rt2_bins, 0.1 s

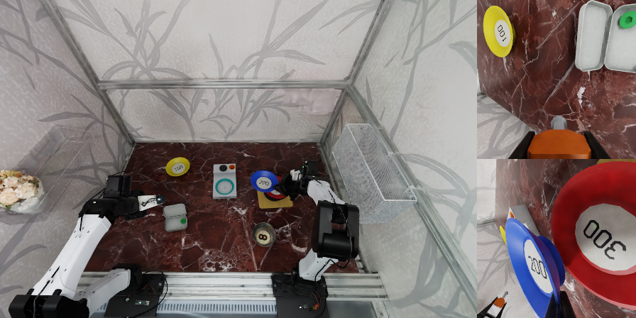R 371 -244 105, 39 65 -66, -42 -51 -75, 3. L 258 303 165, 49 0 -87, -85 -21 -48, 44. Camera -107 -85 905, 63 1 -78, 1 -100 -1

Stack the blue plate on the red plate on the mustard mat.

0 127 124 128 128 128 124 255 128 128 128 128 128 128 255
